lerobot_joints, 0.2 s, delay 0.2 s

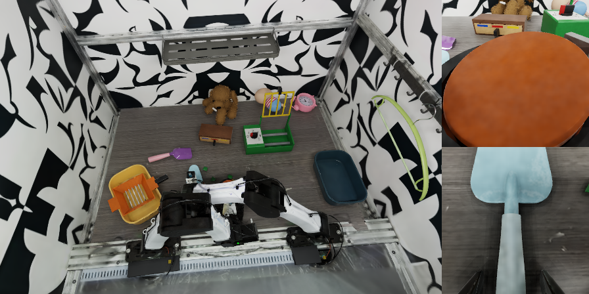R joints 77 137 108 -54 29 75, 184 151 20, 48 0 -88, 0 -100 1, 50. L joints -91 117 43 0 -75 -73, 169 8 37, 96 -5 -26, -5 -100 0, 62. Camera -181 50 940, 56 -3 -83, -8 -100 -2
{"right_j1.pos": 77.1, "right_j2.pos": 137.4, "right_j3.pos": 108.1, "right_j4.pos": -53.6, "right_j5.pos": 28.6, "right_j6.pos": 75.3, "right_grip.pos": 58, "left_j1.pos": -91.4, "left_j2.pos": 116.8, "left_j3.pos": 43.4, "left_j4.pos": -0.3, "left_j5.pos": -74.6, "left_j6.pos": -73.1, "left_grip.pos": 73}

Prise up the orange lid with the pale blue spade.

{"right_j1.pos": 73.1, "right_j2.pos": 132.6, "right_j3.pos": 116.1, "right_j4.pos": -62.6, "right_j5.pos": 27.9, "right_j6.pos": 68.3, "right_grip.pos": 100, "left_j1.pos": -91.4, "left_j2.pos": 116.8, "left_j3.pos": 43.4, "left_j4.pos": -0.3, "left_j5.pos": -74.6, "left_j6.pos": -73.2, "left_grip.pos": 24}
